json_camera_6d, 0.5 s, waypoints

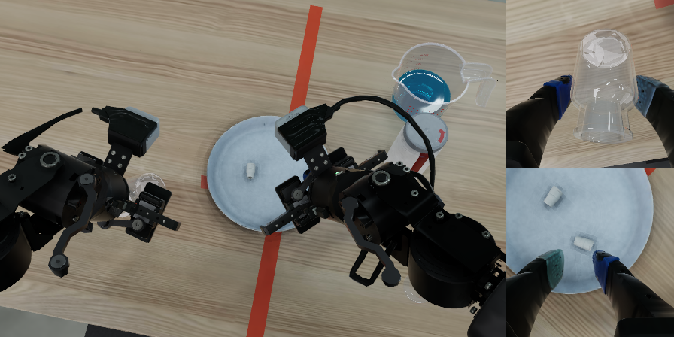R 58 21 645, -30 -7 95, 83 -50 23, 23. L -145 38 635, 12 11 99, 91 39 -16, 47. Camera 656, 0 -39 -92
{"right": {"position": [0.058, 0.021, 0.645], "rotation": [-0.464, -0.861, -0.208, 0.833, -0.504, 0.228], "gripper": 0.023}, "left": {"position": [-0.145, 0.038, 0.635], "rotation": [0.405, -0.913, 0.056, 0.906, 0.393, -0.155], "gripper": 0.047}}

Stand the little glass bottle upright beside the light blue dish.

{"right": {"position": [0.058, 0.020, 0.645], "rotation": [-0.467, -0.859, -0.210, 0.832, -0.508, 0.225], "gripper": 0.022}, "left": {"position": [-0.102, 0.054, 0.623], "rotation": [0.436, -0.822, 0.367, 0.900, 0.402, -0.167], "gripper": 0.028}}
